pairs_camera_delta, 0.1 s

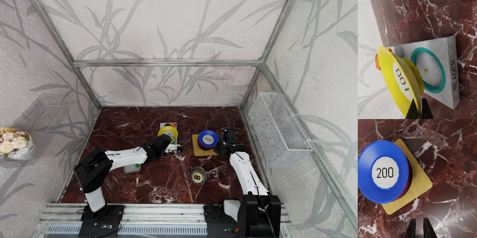R 234 176 861, 2 18 98, 82 56 -12, 12. L -85 142 941, 16 -17 97, -14 97 19, 4. Camera 905, -1 -63 -78

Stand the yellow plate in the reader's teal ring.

R: position x=+0 y=+0 z=+0 grip=-1 | L: position x=-1 y=+5 z=+5 rotation rx=-0.3 ry=-0.3 rz=+0.4 grip=-4
